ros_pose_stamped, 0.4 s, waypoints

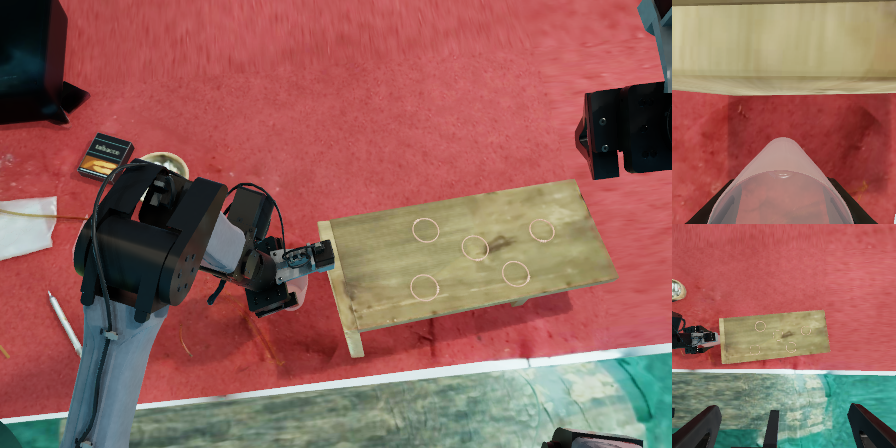R 278 -293 606, 48 1 -88, 2 -100 0, 92. L 346 41 88, 7 -39 -92, -99 -14 -1, 62. Camera -1 0 1099, 40 -4 -91, -10 -99 0
right_pose: {position: {x: 0.2780, y: -0.2932, z: 0.6057}, orientation: {x: -0.968, y: -0.009, z: -0.250, w: 0.002}}
right_gripper: {position: 0.0920}
left_pose: {position: {x: 0.3460, y: 0.0413, z: 0.0876}, orientation: {x: 0.740, y: -0.642, z: 0.158, w: 0.127}}
left_gripper: {position: 0.0619}

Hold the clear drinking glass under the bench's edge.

left_pose: {position: {x: 0.3407, y: 0.0303, z: 0.0892}, orientation: {x: 0.736, y: -0.642, z: 0.154, w: 0.147}}
left_gripper: {position: 0.0569}
